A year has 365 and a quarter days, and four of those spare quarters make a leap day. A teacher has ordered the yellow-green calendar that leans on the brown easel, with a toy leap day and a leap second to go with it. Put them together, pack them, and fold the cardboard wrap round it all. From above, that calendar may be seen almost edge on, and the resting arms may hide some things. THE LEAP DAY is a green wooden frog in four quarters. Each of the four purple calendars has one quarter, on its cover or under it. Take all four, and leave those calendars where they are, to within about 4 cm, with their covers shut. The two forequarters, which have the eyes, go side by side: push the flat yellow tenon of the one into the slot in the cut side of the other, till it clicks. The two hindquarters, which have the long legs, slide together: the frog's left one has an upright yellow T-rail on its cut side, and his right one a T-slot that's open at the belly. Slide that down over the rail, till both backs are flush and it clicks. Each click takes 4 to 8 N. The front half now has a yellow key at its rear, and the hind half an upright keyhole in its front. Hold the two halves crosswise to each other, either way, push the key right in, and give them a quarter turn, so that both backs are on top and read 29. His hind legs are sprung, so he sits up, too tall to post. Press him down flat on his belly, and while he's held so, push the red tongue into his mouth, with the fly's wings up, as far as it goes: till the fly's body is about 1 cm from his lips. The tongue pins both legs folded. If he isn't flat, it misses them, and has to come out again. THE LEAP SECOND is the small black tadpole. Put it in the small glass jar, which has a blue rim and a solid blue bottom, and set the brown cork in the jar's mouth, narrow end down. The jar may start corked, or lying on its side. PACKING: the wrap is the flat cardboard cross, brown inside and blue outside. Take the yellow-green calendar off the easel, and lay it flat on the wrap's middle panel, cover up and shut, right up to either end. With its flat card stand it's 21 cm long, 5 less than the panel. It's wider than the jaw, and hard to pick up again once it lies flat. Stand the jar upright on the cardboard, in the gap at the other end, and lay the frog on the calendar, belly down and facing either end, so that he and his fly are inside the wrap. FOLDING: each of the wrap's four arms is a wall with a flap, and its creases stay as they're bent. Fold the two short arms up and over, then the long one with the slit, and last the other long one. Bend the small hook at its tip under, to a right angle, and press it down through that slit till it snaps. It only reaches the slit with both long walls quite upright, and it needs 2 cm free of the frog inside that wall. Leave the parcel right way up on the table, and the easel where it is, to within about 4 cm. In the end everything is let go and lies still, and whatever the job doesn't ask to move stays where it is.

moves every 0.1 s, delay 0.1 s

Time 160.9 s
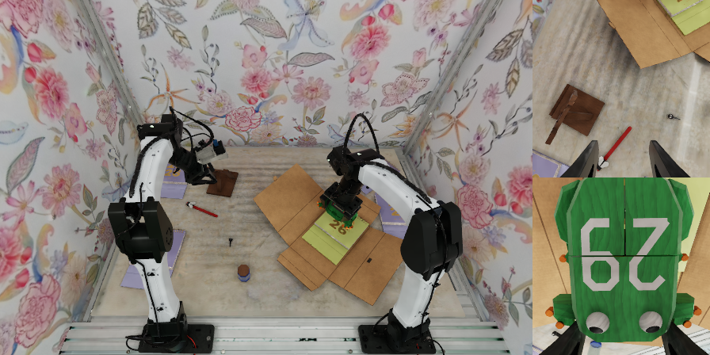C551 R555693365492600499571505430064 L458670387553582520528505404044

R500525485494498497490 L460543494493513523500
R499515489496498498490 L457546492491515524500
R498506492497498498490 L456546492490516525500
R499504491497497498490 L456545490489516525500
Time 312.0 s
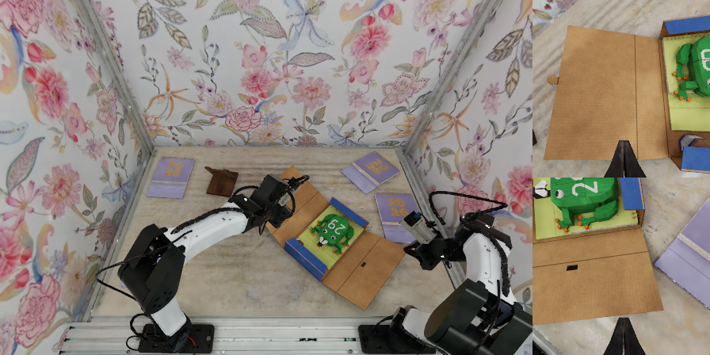C551 R604694337466586539580504560000 L512686370535575557571518432000

R508506493517493504500 L499466540508503500500
R513516488516496506500 L495465549509502501500
R509510493514496503500 L497467543510502499500
R507508498515495500500 L497472541510502500500
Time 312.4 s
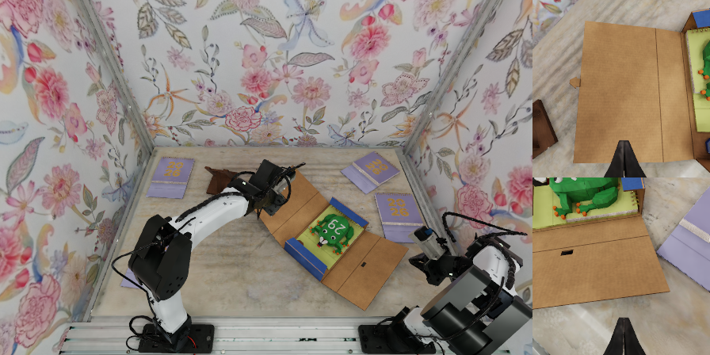C551 R609701331460579546580506560000 L506685380527579555570523432000

R507509501515495499500 L496475543510502502500
R509517498513497500500 L493476552511500504500
R508512500512497499500 L494474548512500502500
R506510504511497497500 L495479547512500503500
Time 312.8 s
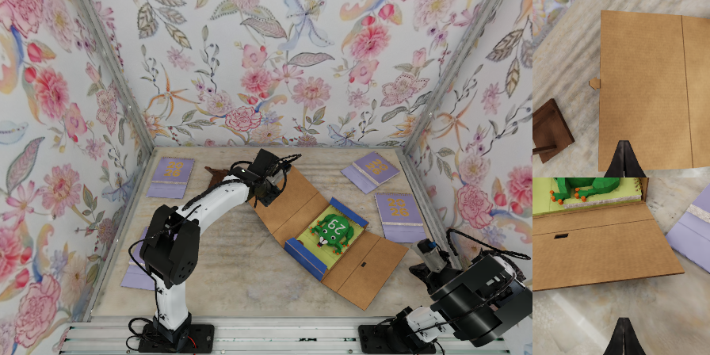C551 R610709327456575550579506561000 L501688389520582553568527432000

R505510508510498496500 L495483548511500504500
R504515508508499497500 L494488554511499505500
R504508508508500498500 L497484546512500502500
R502502513507500498500 L497489543512500503500
